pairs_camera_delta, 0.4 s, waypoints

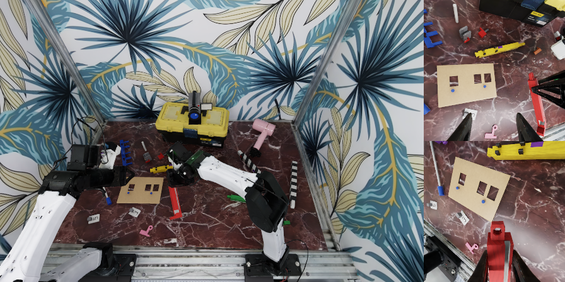R -159 172 831, -51 47 72, 81 0 58, 24. L -314 125 747, 31 9 95, 95 -10 -30, 49. Camera 898, 2 -62 -79

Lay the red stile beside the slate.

R: position x=+3 y=-62 z=-32 rotation rx=+2.1 ry=-7.7 rz=+12.0 grip=-12 | L: position x=+53 y=-24 z=-17 rotation rx=+2.5 ry=+7.7 rz=-2.3 grip=-1
